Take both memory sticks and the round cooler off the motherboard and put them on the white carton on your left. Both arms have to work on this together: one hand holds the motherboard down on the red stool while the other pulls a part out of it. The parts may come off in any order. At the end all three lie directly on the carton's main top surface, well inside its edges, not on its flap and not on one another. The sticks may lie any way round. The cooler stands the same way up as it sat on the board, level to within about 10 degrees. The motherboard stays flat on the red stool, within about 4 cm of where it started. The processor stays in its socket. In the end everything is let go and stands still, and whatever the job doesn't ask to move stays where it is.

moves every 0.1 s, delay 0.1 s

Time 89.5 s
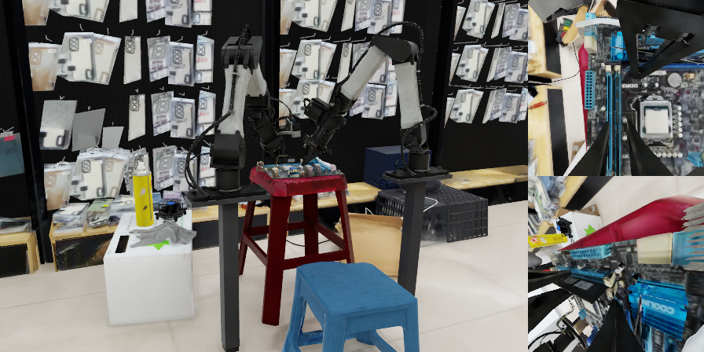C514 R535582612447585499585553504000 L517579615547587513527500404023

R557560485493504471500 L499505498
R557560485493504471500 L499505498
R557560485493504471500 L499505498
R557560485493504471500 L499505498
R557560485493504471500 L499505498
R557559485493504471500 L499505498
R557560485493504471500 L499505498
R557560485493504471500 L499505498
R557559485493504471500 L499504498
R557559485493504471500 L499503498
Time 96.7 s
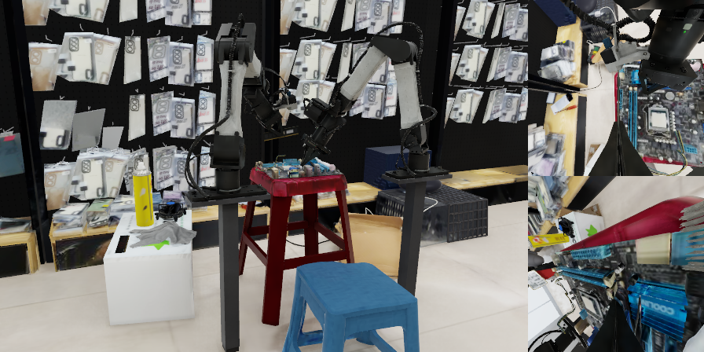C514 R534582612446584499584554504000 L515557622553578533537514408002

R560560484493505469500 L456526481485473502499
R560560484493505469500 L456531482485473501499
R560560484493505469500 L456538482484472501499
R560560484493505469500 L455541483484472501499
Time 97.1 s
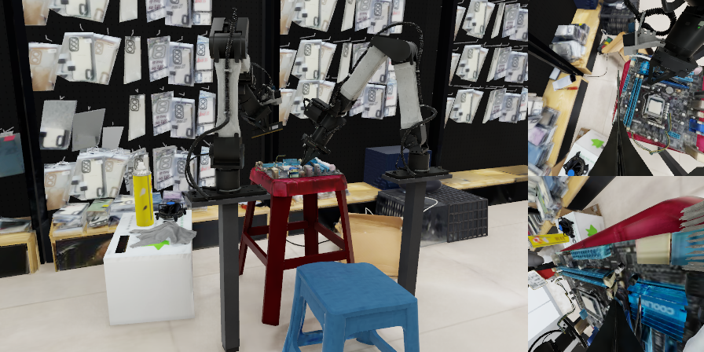C514 R534582612446584499584554504000 L502553619547578541559507420002

R560560484493505469500 L456539484485472501499
R560560484493505469500 L455536485486472500499
R560560484493505469500 L456536485486472500499
R560560484493505469500 L456537484486472499499
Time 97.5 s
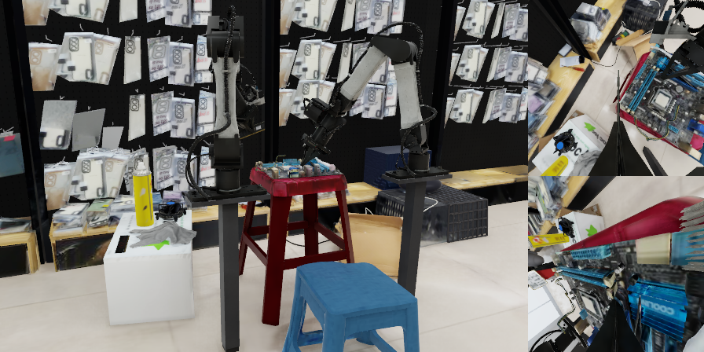C514 R534582612446584499584554504000 L489553616538579548578500438002

R560560484493505469500 L457540483486472499499
R560560484493505469500 L458541481486472499499
R560560484493505469500 L460543479486472499499
R560560484493505469500 L461543478486472499499
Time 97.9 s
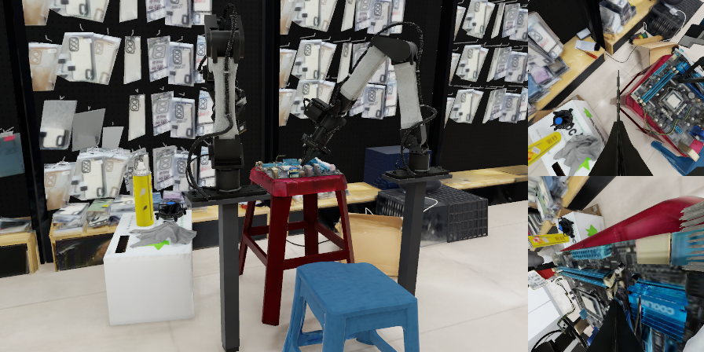C514 R534582612446584499584554504000 L476553613528580554592494461002

R560560484493505469500 L462544477487472498499
R560560484493505469500 L463545477488472498499
R560560484493505469500 L464547475490472497499
R560560484493505469500 L466548474491472497499
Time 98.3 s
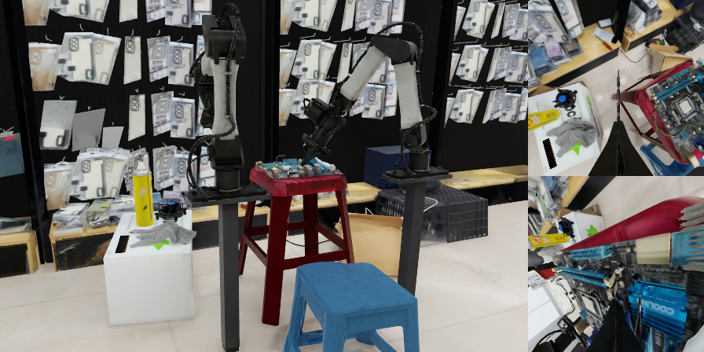C514 R534582612446584499584554504000 L465556608518581557598488486002

R560560484493505469500 L467549473492471497499
R560560484493505469500 L467548474493471496499
R560560484493505469500 L468548473493471496499
R560560484493505469500 L469549471494471496499
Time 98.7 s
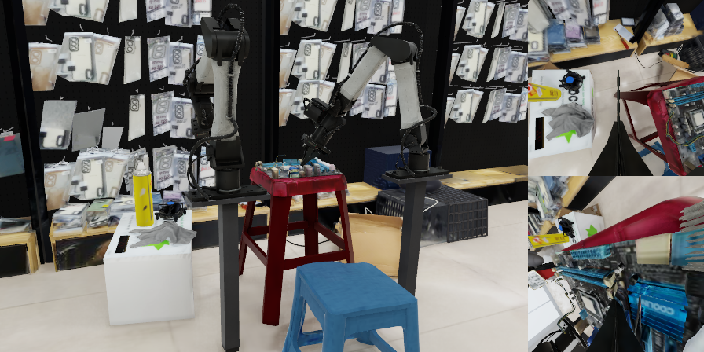C514 R534582612446584499584554504000 L456562601507580559597482513002

R560561484493505469500 L470550470494471497499
R560561484493505469500 L471550468494471497499
R560561484493505469500 L471549468494471497499
R560561484493505469500 L471548467494471496499
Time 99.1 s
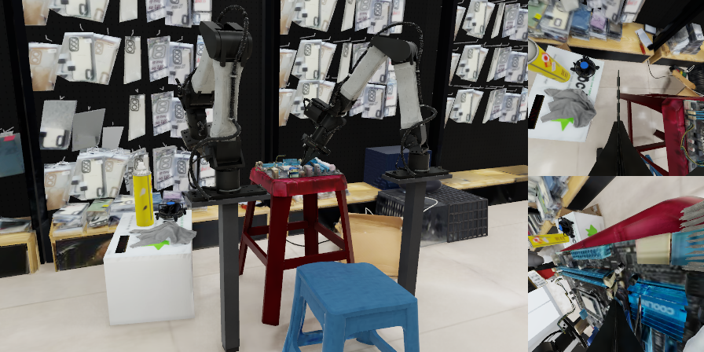C514 R534582612446584499584554504000 L447570594496580560589476538002

R560561484493505469500 L471547467495471496499
R560561484493505469500 L472547466495471496499
R560561484493505469500 L474549465494471496499
R560561484493505469500 L477552464493471495499
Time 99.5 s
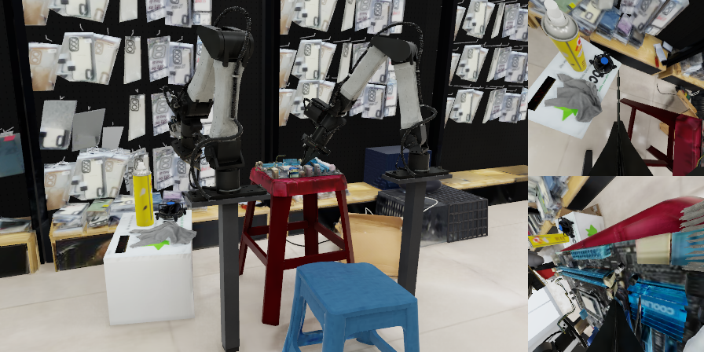C514 R534582612446584499584554504000 L439575587484578561575470559002

R560561484493505469500 L479554464492471494499
R560561484493505469500 L480554463492470493499
R560562484493505469500 L481553462493470494499
R560562484493505469500 L481553460494470495499
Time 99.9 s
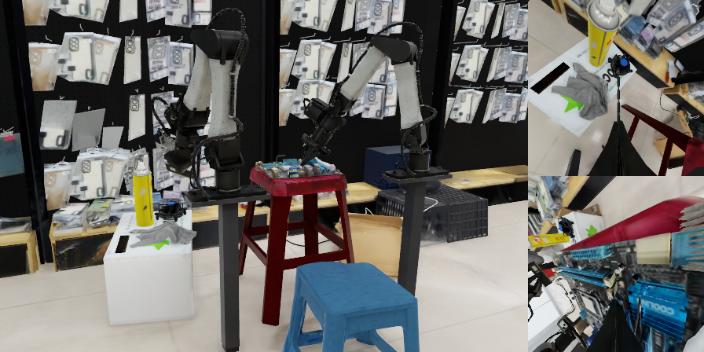C514 R534582612446584499584554504000 L431583581474579556555464575002

R560562484493505469500 L482556458495470496499
R560562484493505469500 L481557458495470497499
R560562484493505469500 L483557459496470498498
R560562484493505469500 L484553461497470499499
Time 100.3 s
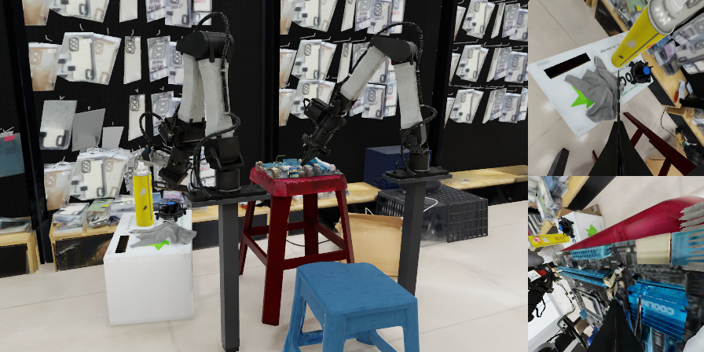C514 R534582612446584499584554504000 L424594574465580549531460586002

R560562484493505469500 L486550463498470500499
R560562484493505469500 L487548463499469500499
R560562484493505469500 L489548463499469500499
R560563484493505469500 L490545463498469501499
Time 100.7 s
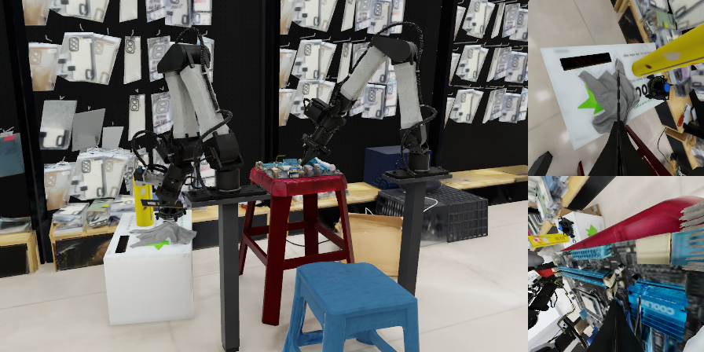C514 R534582612446584499584554504000 L419607568456580542507457590002

R560562484493505469500 L492534469497476502499
R561563484493505469500 L494529474497482503499
R560563484493505469500 L499529474495487502499
R561563484493505469500 L505535472493490500499
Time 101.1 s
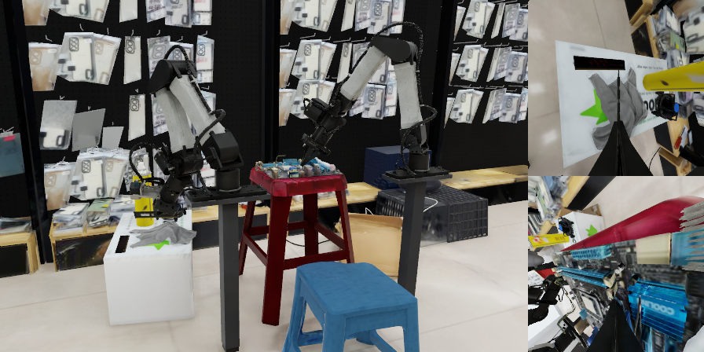C514 R534582612446584499584554504000 L414614566448577538491452587002

R560563484493505469500 L510532471491492499499
R560563484493505469500 L511530471490494499499
R560563484493505469500 L512528472490494499499
R560563484493505469500 L514530471490495498499
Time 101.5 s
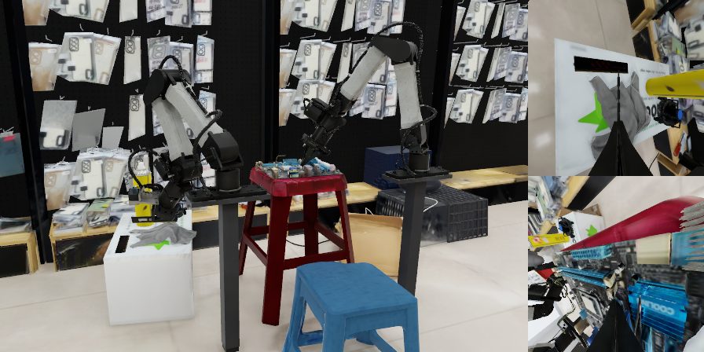C514 R534582612446584499584554504000 L413618567446576537489450586002

R560563484493505469500 L516532470489495497499
R560563484493505469500 L517532469489495497499
R560563484493505469500 L516531470489495497499
R560563484493505469500 L517530470489495497499
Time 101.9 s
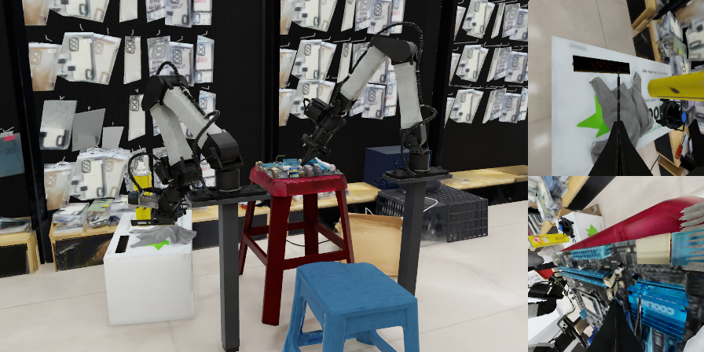C514 R534582612446584499584554504000 L412621567446575538489449585002

R560563484493505469500 L517527469489495497499
R560563484493505469500 L518525469489495497499
R560563484493505469500 L519524468488495497499
R560563484493505469500 L519524468488495497499
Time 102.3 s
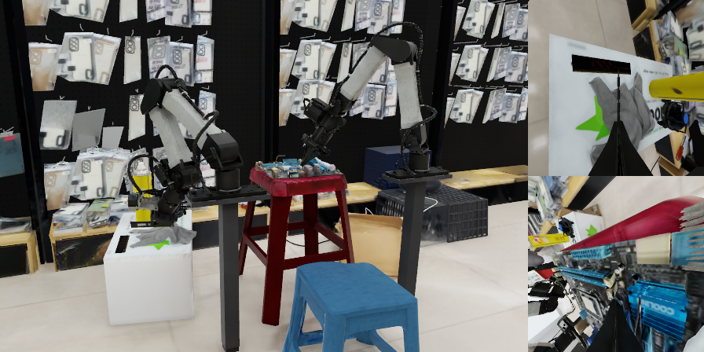C514 R534582612446584499584554504000 L412622567445575538489449585002

R560563484493505469500 L519524468488495496499
R560563484493505469500 L520524468488495496499
R561563484493505469500 L520524468488496496499
R560564484493505469500 L520524468488496496499
R560564484493505469500 L520524468488496496498
R560564484493505469500 L520524468488496496499
R560563484493505469500 L520524468488496496499
R561563484493505469500 L519523470489496496499
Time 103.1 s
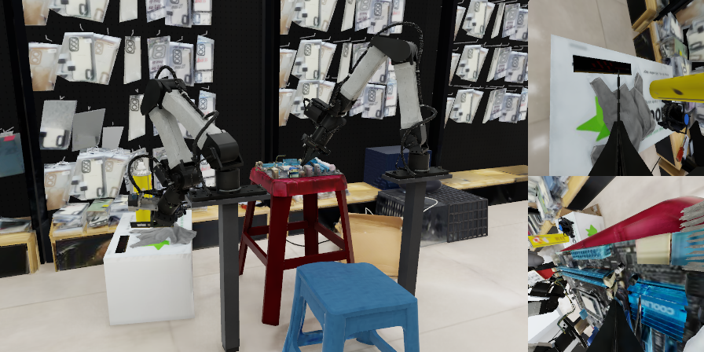C514 R534582612446584499584554504000 L412623566445575537488449585002

R560562484493505469500 L516518475490497497499
R560562484493505469500 L512512482493498498499
R560563484493505469500 L508508488495499499499
R560563484493505469500 L509509489495499498499
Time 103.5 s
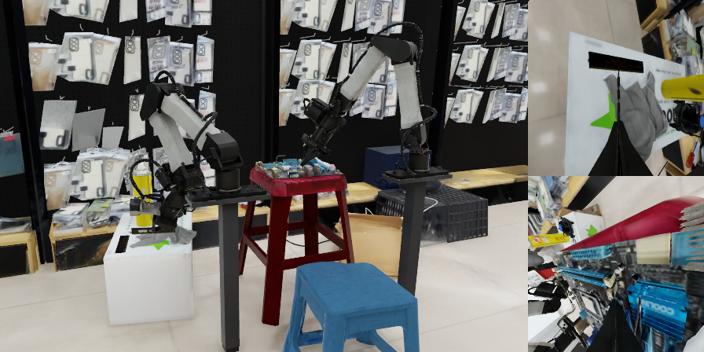C514 R534582612446584499584554504000 L413625562445577532485453587002

R560563484493505469500 L510510488495499498499
R560562484493505469500 L510510488495499497499
R561562484493505469500 L511510489495500497499
R561562484493505469500 L511510489495500497499
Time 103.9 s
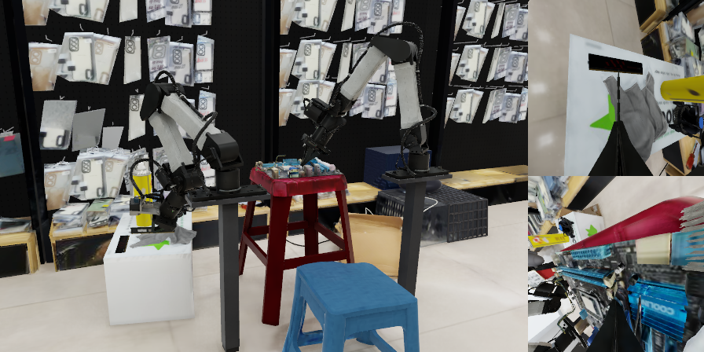C514 R534582612446584499584554504000 L413625562444577531485454587002

R560561484493505469500 L511510489495500497499
R560561484493505469500 L511510489495500497499
R560561484493505469500 L511510489495500497499
R560561484493505469500 L510510490495500497499
R560562484493505469500 L508507492496500498499
R560561484493505469500 L504504496
R560562484493505469500 L503503497
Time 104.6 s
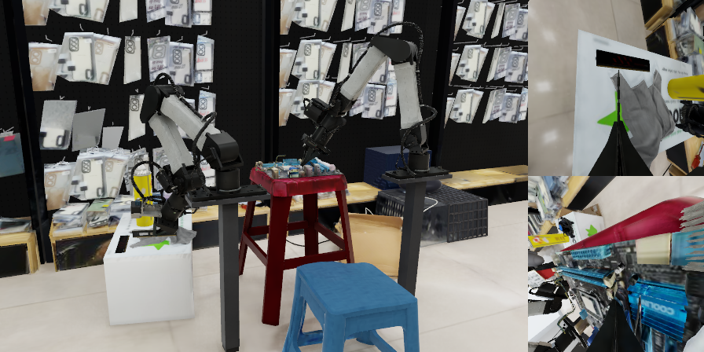C514 R534582612446584499584554504000 L415627560445578529484456588002

R560562484493505469500 L503503497
R560562484493505469500 L503502497
R560562484493505469500 L504509494
R560562484493505469500 L505514492
R560562484493505469500 L505513493
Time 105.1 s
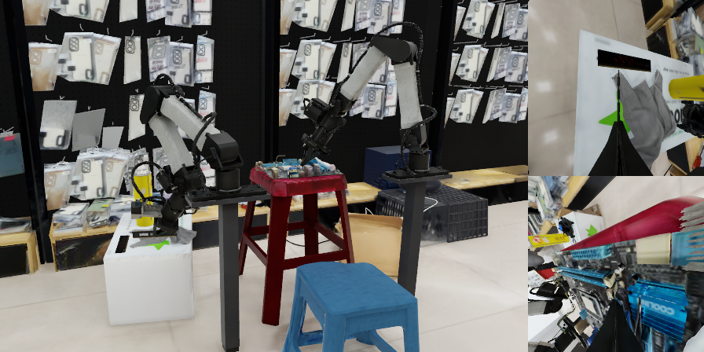C514 R534582612446584499584554504000 L416628559446579528483457589002

R560562484493505469500 L500511496
R560562484493505469500 L495507500502501503499
R560562484493505469500 L495508500502501502499
R560562484493505469500 L495506501502502502499
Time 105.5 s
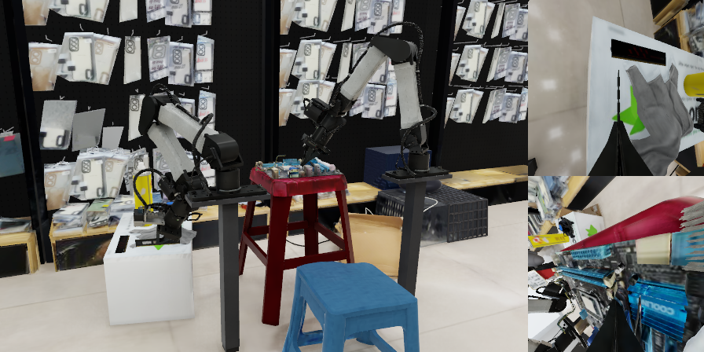C514 R534582612446584499584554504000 L418633556447581526482460590002

R560562484493505469500 L494504504503502502499
R561562484493505469500 L494505506503502502499
R560562484493505469500 L496505507503502501499
R560563484493505469500 L496506507503503501499
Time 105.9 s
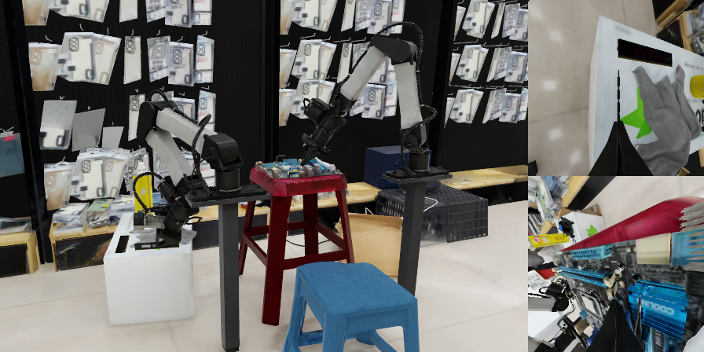C514 R534582612446584499584554504000 L418635554446580525482460590002

R560563484493505469500 L497507507503503501499
R561563484493505469500 L497506507503503501499
R561563484493505469500 L497503507502502500499
R561563484493505469500 L496500508503502501499
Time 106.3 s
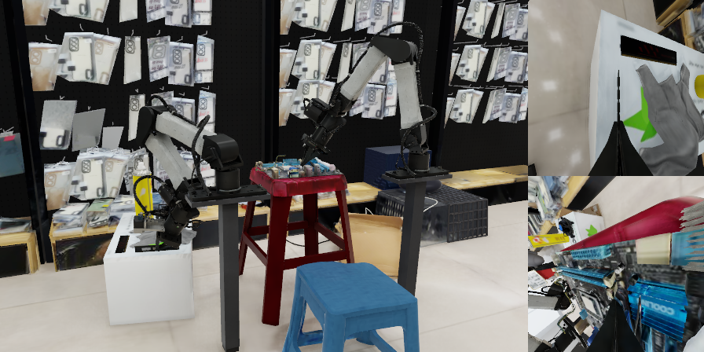C514 R534582612446584499584554504000 L418637554446580525482460590002

R560563484493505469500 L496500508503502501499
R560563484493505469500 L496500508503502501499
R560563484493505469500 L497500508503502500499
R561563484493505469500 L497500508502502500499
R560563484493505469500 L497500507502502500499
R561563484493505469500 L497501507502502500499
R560563484493505469500 L497500507502502500499
R560563484493505469500 L497501507502502500499
R561563484493505469500 L497500507502502500499
R561563484493505469500 L497500507502502500499
R560563484493505469500 L498500507502502500499
R560564484493505469500 L498500507502502500499
R560563484493505469500 L498501507502502500499
R561563484493505469500 L498500507502502500499
R561563484493505469500 L498500507502502500499
R560564484493505469500 L498500507502502500499
R560563484493505469500 L498500507502502500499
R561563484493505469500 L497500507502502500499
R561563484493505469500 L498501507502502500499
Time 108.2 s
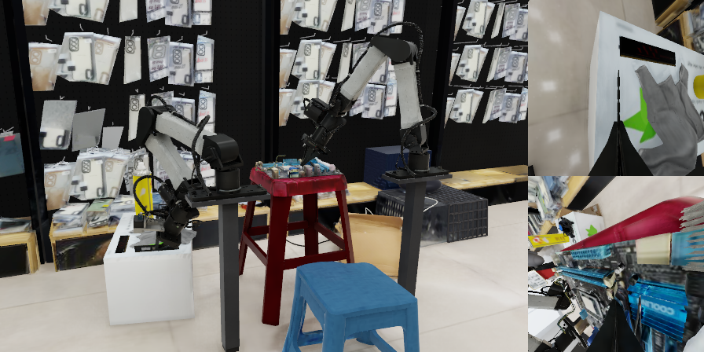C514 R534582612446584499584554504000 L417637554445580526482459590002

R561563484493505469500 L499501506
R560563484493505469500 L500501504
R561563484493505469500 L500500504
R561563484493505469500 L500500504
R560563484493505469500 L500500505
R560564484493505469500 L500500507
R560564484493505469500 L500500509
R561564484493505469500 L499500510
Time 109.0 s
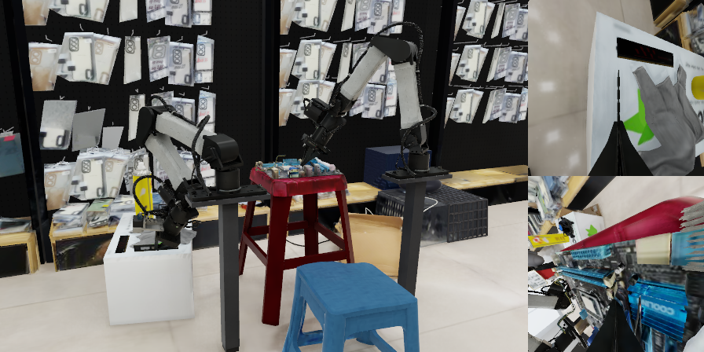C514 R534582612446584499584554504000 L417637555445579526483458589002

R561564484493505469500 L499500508
R561563484493505469500 L499500506
R560562484493505469500 L498499504
R560561484493505469500 L498499504
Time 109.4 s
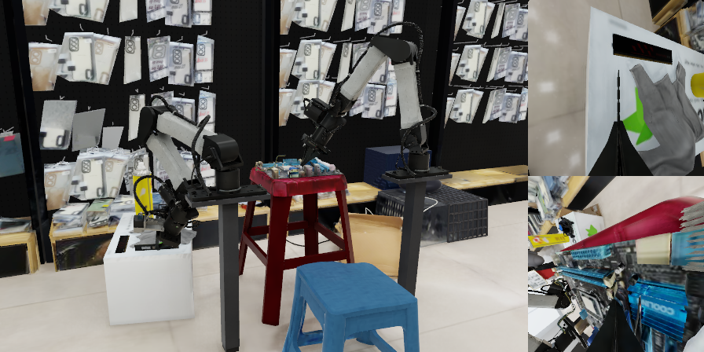C514 R534582612446584499584554504000 L417637556445579527484458590002

R560561484493505469500 L498498504
R561561484493505469500 L498498504
R560561484493505469500 L498498504
R560561484493505469500 L498498504
R560561484493505469500 L498498504
R561561484493505469500 L498498504
R560561484493505469500 L498498504
R560561484493505469500 L498498504
R560562484493505469500 L498498504
R560562484493505469500 L498499503
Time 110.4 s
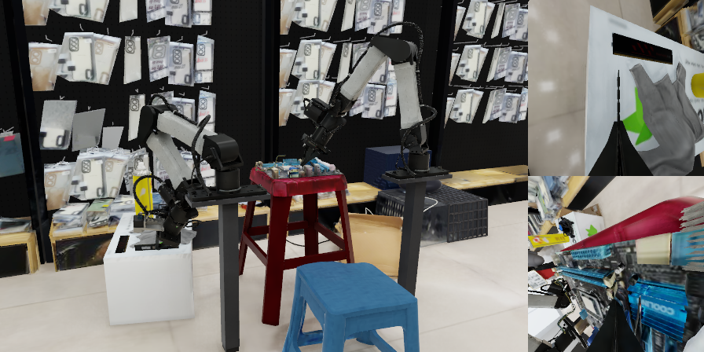C514 R534582612446584499584554504000 L417637557446580527484458589002

R560562484493505469500 L499499501
R561561484493505469500
R560561484493505469500
R560562484493505469500
R560562484493505469500
R561562484493505469500
R533543492496503483500 L499499503
R506523499499500497500 L498499505
R505519498499501497500 L498499506
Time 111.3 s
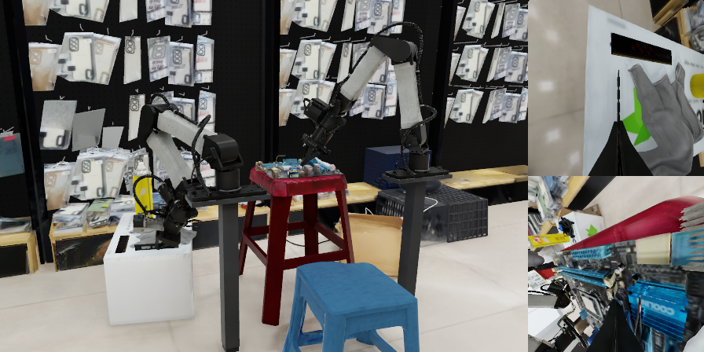C514 R534582612446584499584554504000 L417637558446580527483458589002

R507518496499501494500 L498500505
R507509495498501493500 L499500501500500500514
R506500495498501492500 L500501498499500500508
R508486497498501493500 L500501497499500500508
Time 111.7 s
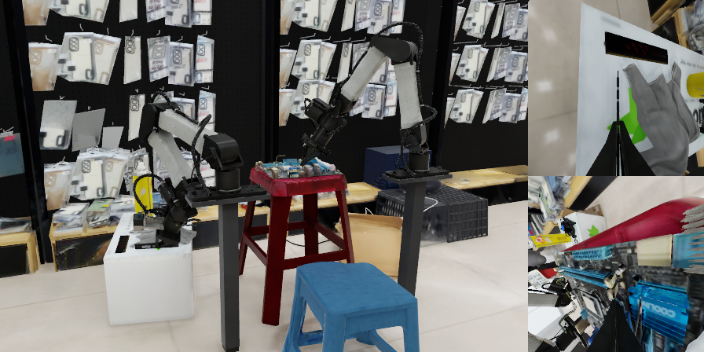C514 R534582612445583499583555504000 L416637559446579528484457589008

R509474498498501494500 L501501496
R515462501499501496500 L501501494499500500506
R518454503 L502502493
R524452509 L502501489500500500508
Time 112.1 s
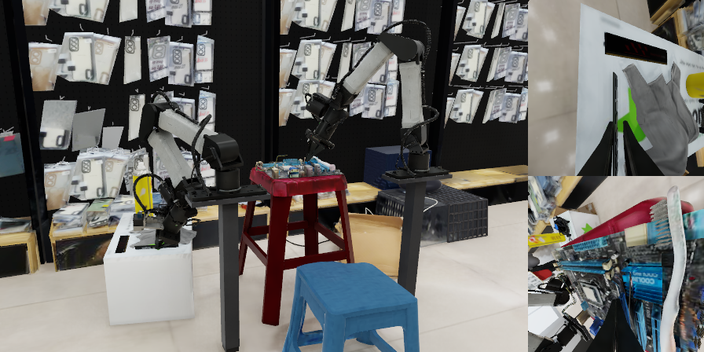C514 R539577611451587497587549502000 L416636559446579529484457589014

R528453511 L503502485500500500506
R531459510 L503493484499501500505
R532464507499496501500 L506485485
R527469504498495502500 L507472493495506500500
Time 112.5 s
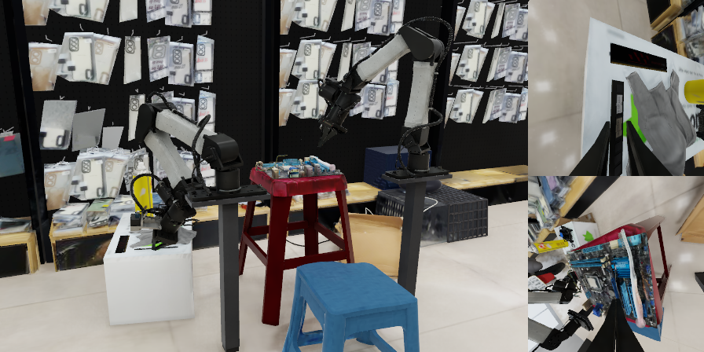C514 R551565616453588502588547499000 L415635556445579527482457588022

R522471502498494503500 L500458503493509502500
R513475500499494504500 L497452511487513501500
R507478500500494505500 L502456511480516499500
R498481499500494506500 L510463506473517496500
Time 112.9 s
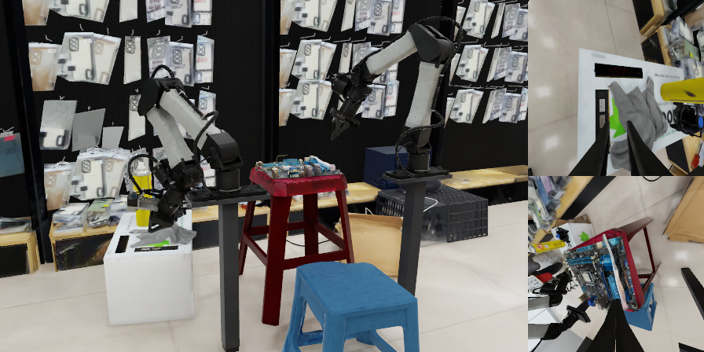C514 R561560618455589500589545499000 L411618561442576530490457590023

R493483500500495506500 L517472496467517493500
R489484501500496506500 L518479488463516491500
R488484502501497507500 L513479489463516492500
R487484503501497507500 L512483487467513493500
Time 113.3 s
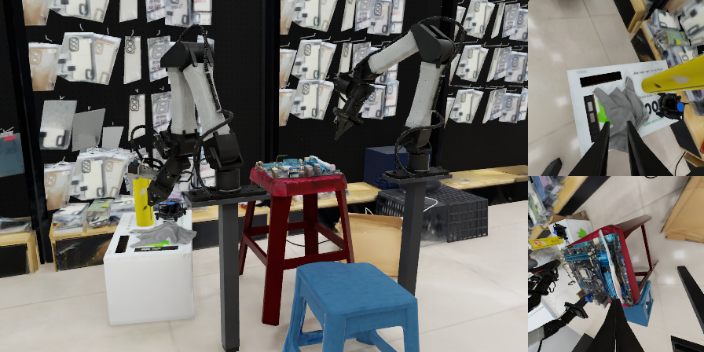C514 R563560617456590498590544500000 L411601568445580526507474596023

R487484503501498507500 L513487483471510493500
R488485504501498507500 L513491480477506494500
R487485504501498507500 L509488482483504496500
R487485504501498507500 L505491487488502498500
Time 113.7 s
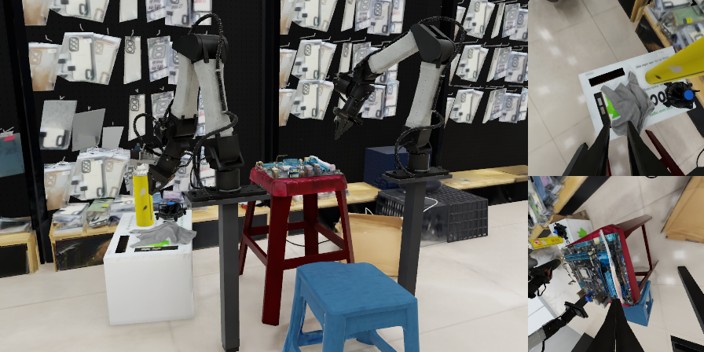C514 R563559617456590498590544501000 L413594568451586514515492599023

R488485504501498506500 L501494491492502499500
R488485503501498506500 L500499494493502500500
R488485504501498506500 L499500495494502500500
R487485504502498507500 L497499497495501501500
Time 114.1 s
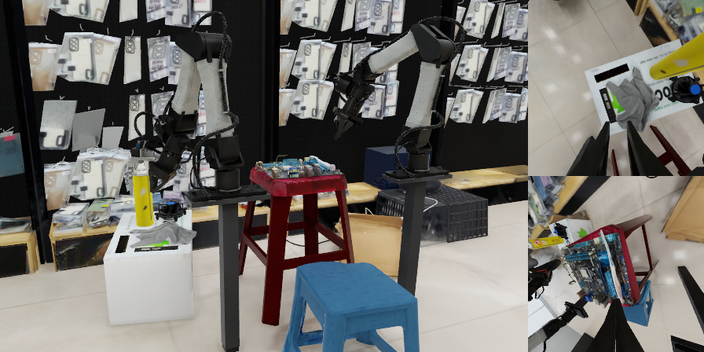C514 R563559617456590498590544501000 L415592566453588510516497599023

R487485504502498507500 L496498498496501502500
R487485504502498507500 L495497499497501502500
R488485503501498506500 L495497499497501502500
R488485503501498506500 L495497499497501502500
R488485503501498506500 L495497499497501502500
R487485504502498507500 L495497499497501502500
R487485504502498507500 L495497499497501502500
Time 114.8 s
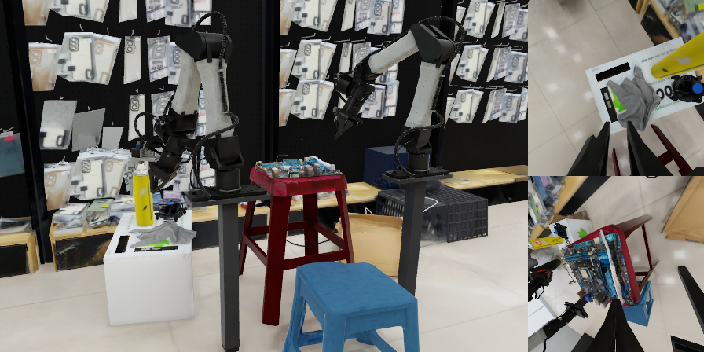C514 R563559617455589498589545501000 L415593565454588509516498599023

R489487503501498506500 L495497500497501502500
R490488503501498505500 L497498500
R490488503502498505500 L498500499
R490489503501498505500 L500501498
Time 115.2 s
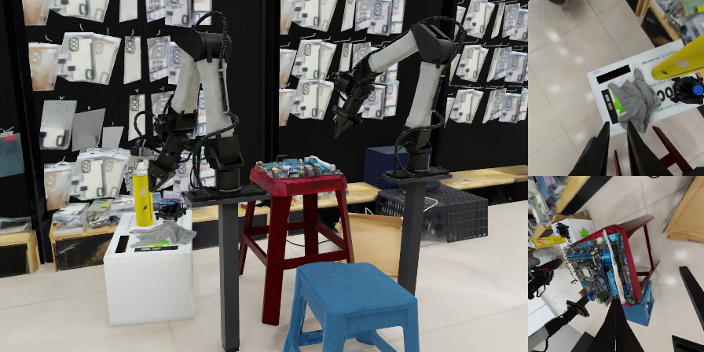C514 R562558617454589498589546501000 L414592565452587508517500599023

R491490502501499505500
R491490502501498505500
R491490502501499505500
R491490502501499505500
R491490503501499504500
R491490503501499504500
R491490503501499504500
R492491502501499504500
R492491502501499504500
R493493501501499504500
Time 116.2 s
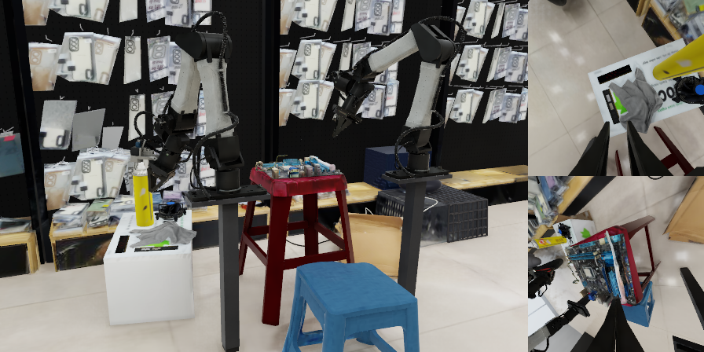C514 R562557618454589498589546502000 L414592565452587508517501599023

R493493501501499504500
R493493501501499504500
R493493501501499504500
R493493501501499504500
R493493501501499504500
R494494502501499503500
R495495503
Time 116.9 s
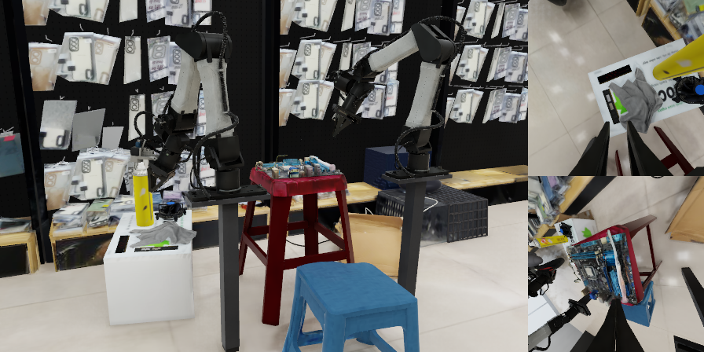C514 R561557617452588497588548502000 L414592565452587508517501599023

R496496503
R497498502
R497498502
R497498502
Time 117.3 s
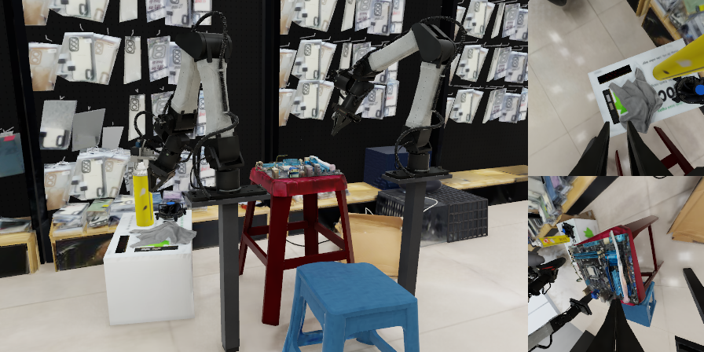C514 R561556618451587497587549502000 L414592565452587508517501599023

R497498502
